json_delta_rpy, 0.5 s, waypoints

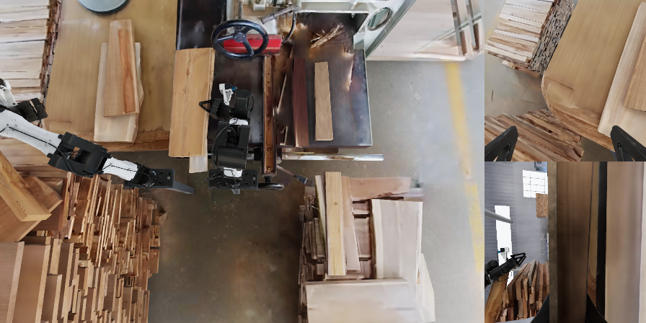R 291 -54 111, 35 91 -20, -1 -21 -98, 22. L 202 526 260, 47 34 -82, 39 -91 -15, 95. Camera -112 -217 1087, 17 0 -98, 1 -100 0

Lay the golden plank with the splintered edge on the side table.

{"right": {"position": {"x": 84.9, "y": 168.8, "z": 54.8}, "rotation": {"roll": 1.6, "pitch": 0.9, "yaw": 3.2}, "grip": 0.00}, "left": {"position": {"x": 0.1, "y": -0.1, "z": 0.0}, "rotation": {"roll": 0.0, "pitch": -0.1, "yaw": 0.0}}}
